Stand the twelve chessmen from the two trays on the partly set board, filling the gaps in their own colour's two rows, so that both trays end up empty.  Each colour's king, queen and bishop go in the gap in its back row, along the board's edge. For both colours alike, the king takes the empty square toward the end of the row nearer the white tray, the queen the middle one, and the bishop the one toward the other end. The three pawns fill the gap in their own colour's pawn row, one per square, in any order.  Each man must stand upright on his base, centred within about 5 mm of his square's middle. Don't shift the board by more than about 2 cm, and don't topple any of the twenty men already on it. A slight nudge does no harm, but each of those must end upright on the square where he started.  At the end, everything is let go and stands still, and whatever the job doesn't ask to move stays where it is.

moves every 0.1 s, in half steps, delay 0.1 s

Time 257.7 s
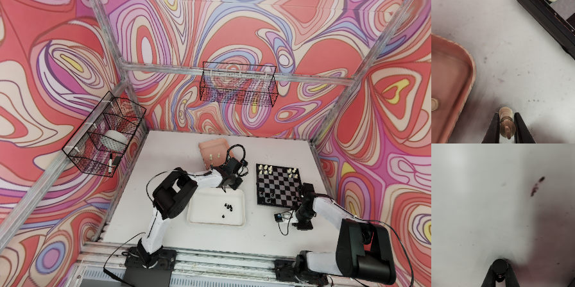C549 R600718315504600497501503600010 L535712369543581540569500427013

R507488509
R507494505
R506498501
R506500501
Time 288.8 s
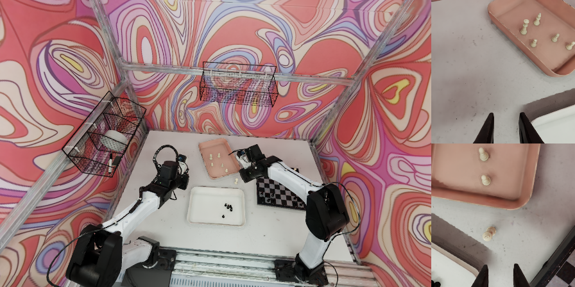C549 R539697368479591535587501549023 L468687365524565572595500469022

R491520495491502487500
R496522496491502489500
R496522496493502489500
R496516498495502490500
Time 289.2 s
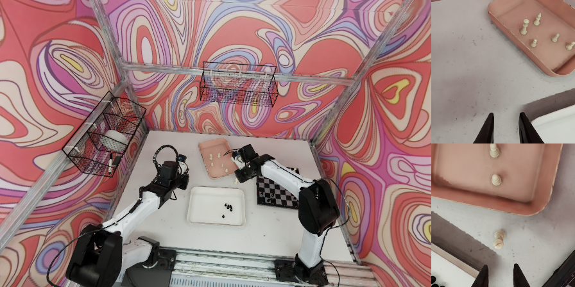C549 R536700368481593530586501550023 L468687365524565572595500469022

R500508498497504492500
R502508498497504492500
R506510499497504492500
R504516502497504492500
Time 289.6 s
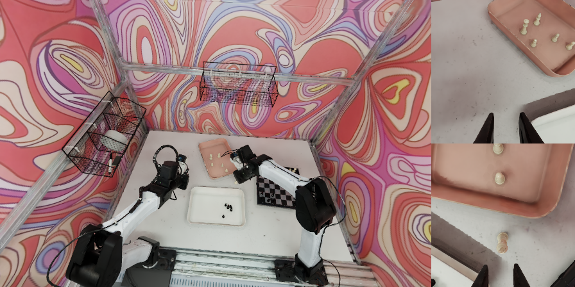C549 R535702367482594529586501551023 L468687365524565572595500469022

R504514502499504492500
R504508502499504494500
R504502502501504494500
R504500502501504494500
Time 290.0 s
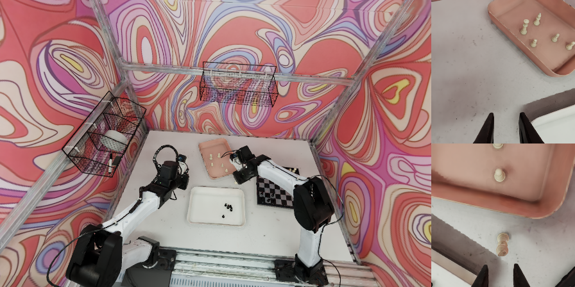C549 R535704367482594528586501551023 L468687365524565572595500469022

R504502502501504494500
R504502502501504494500
R504502502499504494500
R504500502
R504500502
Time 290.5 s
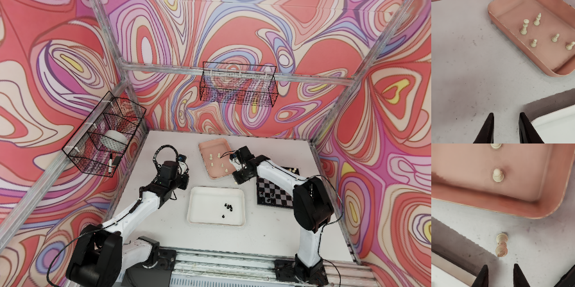C549 R535705368484595528587499550023 L468687365524565572595500469022

R504498498
R504500496
R502500496
hold
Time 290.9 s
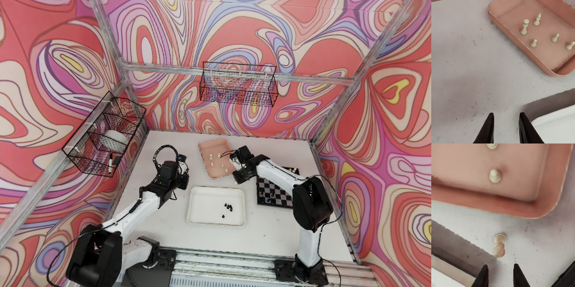C549 R535704368486595528587499549023 L468687365524565572595500469022

hold
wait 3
R495512507
R487522511
R489520511
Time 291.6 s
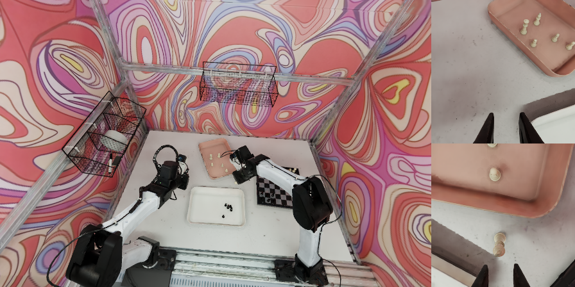C549 R535705368486595527587499549023 L468687365524565572595500469022

R489522511
R491516511506500503500
R491518513506500503500
R495518509
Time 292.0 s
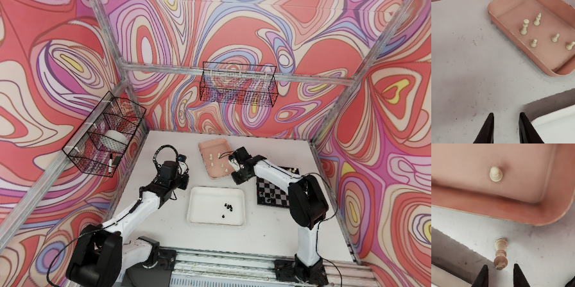C549 R534708369486595527587499550023 L468687365524565572595500469022

R498526502
R500530498
R502532496
R503532494
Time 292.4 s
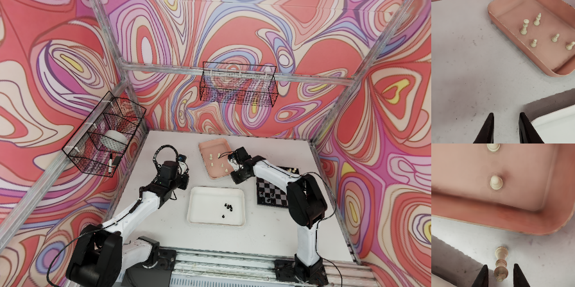C549 R533709370485595529587499550023 L468687365524565572595500469022

R501530494
R502524496
R502520496
R503518494
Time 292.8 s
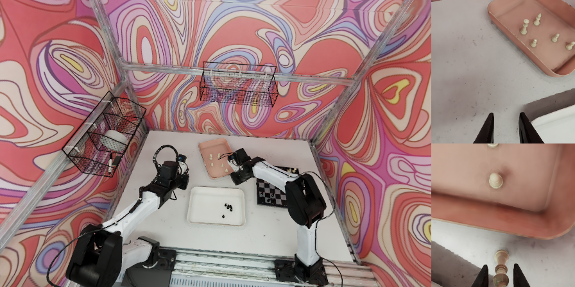C549 R533711370485595529587499550023 L468687365524565572595500469022

R503518492
R503518492
R503512494
R500504500
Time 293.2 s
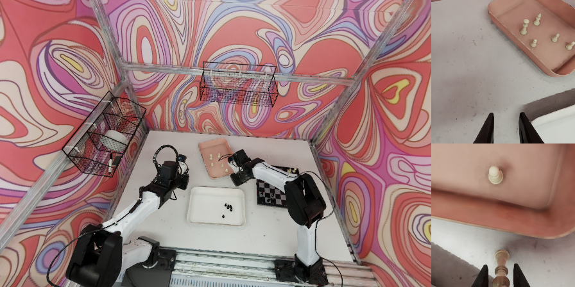C549 R534713369486595528587499550023 L468687365524565572595500469022

hold
hold
hold
R502502498500500500495
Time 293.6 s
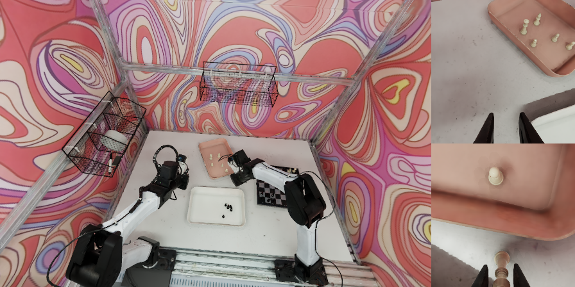C549 R533713370485595529587499550023 L468687365524565572595500469022

R502502498500500500495
R502500498500500500494
R500498502500500500494
R500496502500500500494
